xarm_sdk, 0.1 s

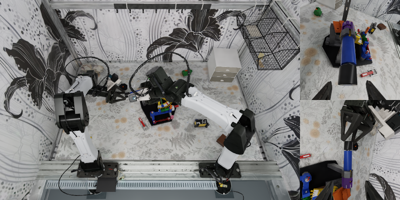R 311 80 250, 42 58 -70, 75 22 63, 50. L 361 194 150, 6 -89 -45, -94 -21 28, 51. Camera -125 39 903, 52 1 -86, 0 -100 -1
right.set_servo_cartesian([310.9, 80.1, 250.2, 138.0, -19.9, 123.4])
right.set_gripper_position(459)
left.set_servo_cartesian([361.0, 194.2, 150.3, 148.0, -58.3, -49.6])
left.set_gripper_position(469)

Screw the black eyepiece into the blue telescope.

right.set_servo_cartesian([311.0, 80.0, 250.3, 138.0, -19.9, 123.4])
right.set_gripper_position(467)
left.set_servo_cartesian([364.5, 185.7, 150.4, 150.7, -59.2, -52.0])
left.set_gripper_position(481)
